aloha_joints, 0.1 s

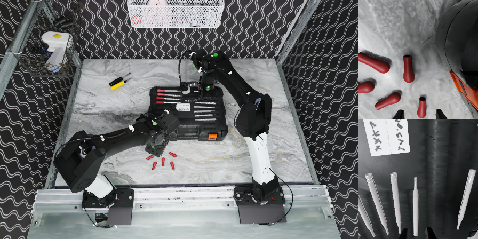R joints 27 132 130 -85 3 -59, 410 -101 131, 6 -1 -100, 100 -7 6, 17. L joints -49 89 54 -48 -5 -111, 198 102 68, 16 -3 -99, 87 -47 16, 28. Camera -148 40 944, 48 -2 -88, -2 -100 2
[-0.848, 1.548, 0.951, -0.837, -0.093, -1.929, 0.30, 0.477, 2.307, 2.270, -1.480, 0.051, -1.023, 0.18]

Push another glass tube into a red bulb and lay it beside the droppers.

[-0.857, 1.541, 0.926, -0.831, -0.140, -1.959, 0.30, 0.477, 2.307, 2.270, -1.480, 0.051, -1.023, 0.18]
